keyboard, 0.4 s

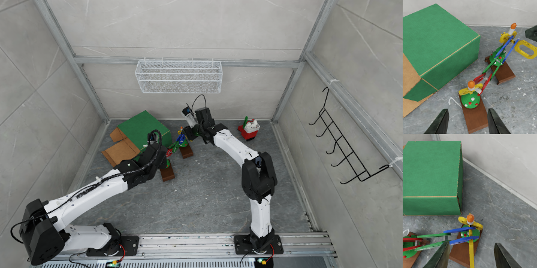R -58 674 606, -56 59 57, 72 1 70, 49. L -183 666 446, -3 58 81, 100 0 4, 46. Camera 876, 2 76 65, 100 -2 0

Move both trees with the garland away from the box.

R> a15 f11 w13 x1 L> d1 f14 w20 e1
